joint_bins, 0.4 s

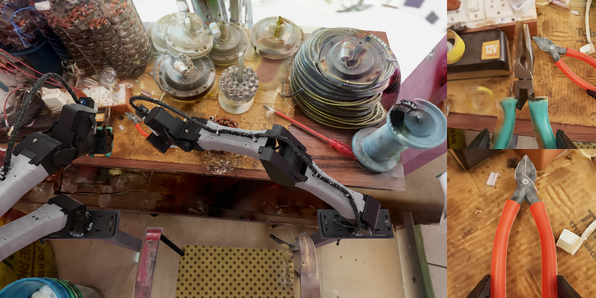R joints 67 152 130 -25 9 8, 285 202 34, 40 56 -72, 82 -57 1, 54. L joints -26 52 39 -46 -14 -22, 226 336 133, 56 0 -83, 0 -100 0, 57. Camera -149 -19 909, 40 0 -92, 0 -100 -1

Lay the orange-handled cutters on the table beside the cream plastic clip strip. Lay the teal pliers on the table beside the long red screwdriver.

128 128 128 128 128 128 35 128 128 128 128 128 128 46
